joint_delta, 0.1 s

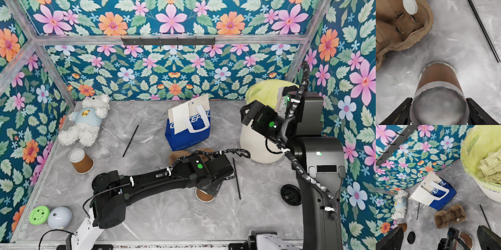R joints 0 67 102 -67 -14 33, 292 -260 417, 81 24 -54, -12 -82 -56, 91. L joints -67 126 113 -59 -12 -35, 228 -139 98, 30 -18 -94, -50 -87 1, 66. Camera -113 -57 895, 62 -1 -78, -1 -100 0

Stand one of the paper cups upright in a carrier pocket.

R495489483497455526500 L505454482503490503497
